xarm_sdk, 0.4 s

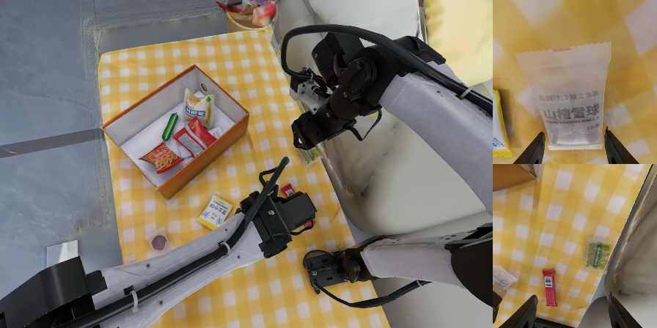R 293 -249 148, 9 4 -99, 34 -94 0, 69. L 119 -87 23, 4 -3 -100, -55 -83 0, 55. Camera 90 -17 612, 32 -15 -93, -19 -98 9
right.set_servo_cartesian([293.0, -249.4, 147.8, -179.8, -5.8, 19.6])
right.set_gripper_position(640)
left.set_servo_cartesian([118.7, -86.9, 23.0, 179.9, -3.1, -33.6])
left.set_gripper_position(511)

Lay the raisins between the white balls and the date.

right.set_servo_cartesian([286.3, -289.4, 82.3, -183.6, -6.1, 18.6])
right.set_gripper_position(562)
left.set_servo_cartesian([109.2, -84.1, 13.5, 180.6, -2.2, -34.7])
left.set_gripper_position(473)
